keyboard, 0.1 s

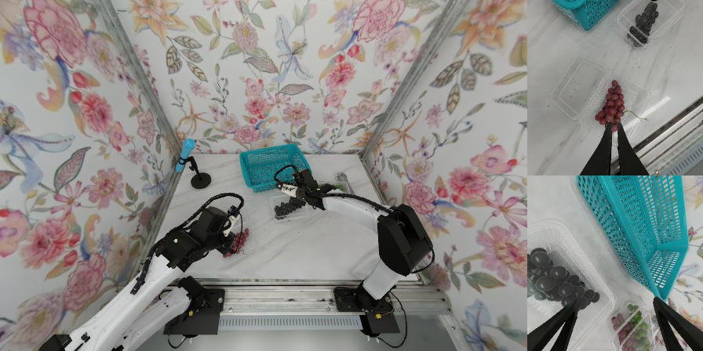R 149 686 474, -13 76 63, 31 -57 76, 93. L -123 645 245, 30 84 45, 84 0 -55, 7. Camera 797, 0 77 64, 100 0 0

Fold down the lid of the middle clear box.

R> r1 s3 k1 L> z2
